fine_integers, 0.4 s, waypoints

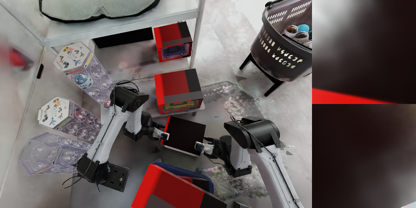R 266 -94 58, 36 60 -71, 91 -6 41, 50. L 275 145 56, 28 -64 -71, -91 6 -41, 50. Camera 95 24 916, 36 22 -90, 26 -96 -13
26640,-9417,5798,-18730,-20456,-11187,4986,27529,14506,5599,17200,-21306,10771,5012

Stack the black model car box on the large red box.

27353,-6482,11310,-17324,-20328,-12319,5052,27587,11347,11334,15332,-20948,11986,4979
